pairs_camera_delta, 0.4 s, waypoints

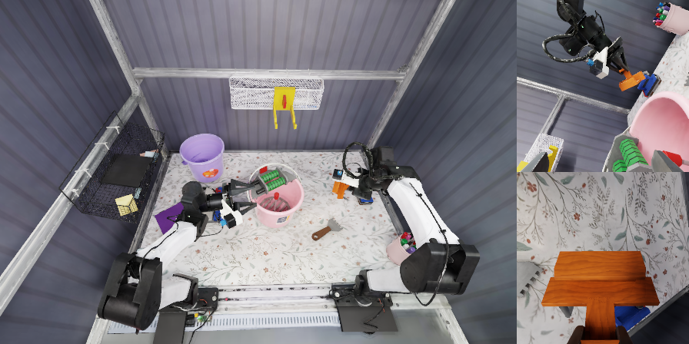R 358 57 818, -14 19 97, 32 -92 23, 22. L -23 81 698, 99 -15 6, 9 85 52, 74. Camera 878, 1 -64 -76

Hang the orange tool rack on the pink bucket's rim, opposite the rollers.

R: position x=-47 y=-57 z=-37 rotation rx=+14.7 ry=-12.1 rz=-4.7 grip=-22 | L: position x=+8 y=+8 z=-6 rotation rx=+13.1 ry=+4.4 rz=+4.4 grip=+1
